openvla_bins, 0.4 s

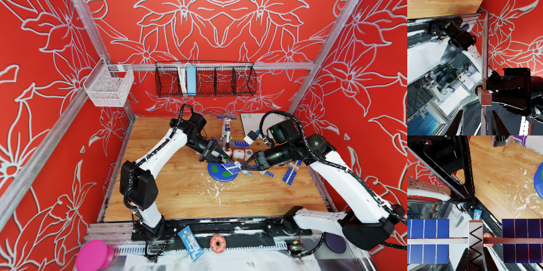R 157 119 623, -80 42 43, 50 9 86, 16. L 83 95 653, 86 52 -2, 50 -84 -20, 31. Camera 863, 1 -64 -77

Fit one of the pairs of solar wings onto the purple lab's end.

127 130 130 126 129 125 0 128 127 127 128 129 127 87
